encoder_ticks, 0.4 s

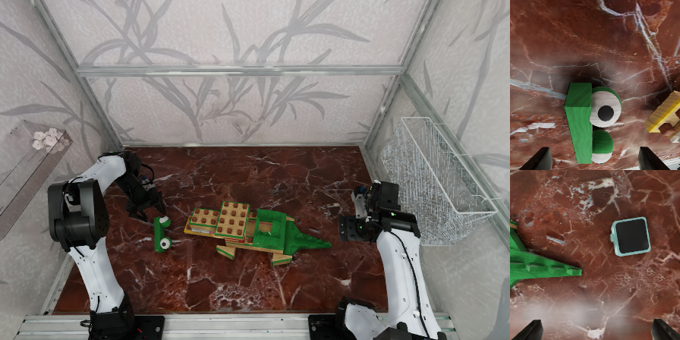R joints -14 59 52 -59 -5 -12, 230 -347 171, 42 -1 -91, -1 -100 0, 79. L joints 7 119 91 -75 17 -5, 341 296 73, -18 -31 -93, 25 -93 26, 65. Camera -130 -57 876, 64 0 -77, 0 -100 -1
1888,2721,2643,1375,1990,1908,79,2125,3397,3078,1193,2236,1994,65

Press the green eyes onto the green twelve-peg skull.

1888,2721,2643,1375,1990,1908,78,2107,3416,3025,1275,2233,1983,64
